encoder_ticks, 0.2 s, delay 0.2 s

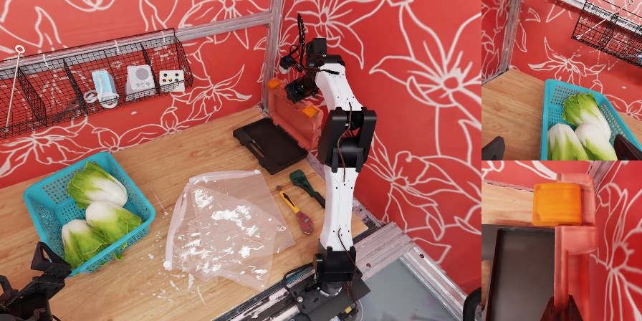R joints -27 129 131 -57 -13 -31, 518 -527 209, 62 -5 -78, 10 -99 14, 11. L joints -15 37 10 25 -24 -21, 284 293 214, 99 15 -3, 15 -92 36, 94. Camera -88 2 742, 59 -32 -75, -47 -88 1
1743,3513,3544,1402,1900,1691,11,1872,2472,2163,2336,1779,1809,94

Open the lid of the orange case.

1738,3515,3546,1399,1873,1708,5,1872,2472,2163,2336,1779,1809,94
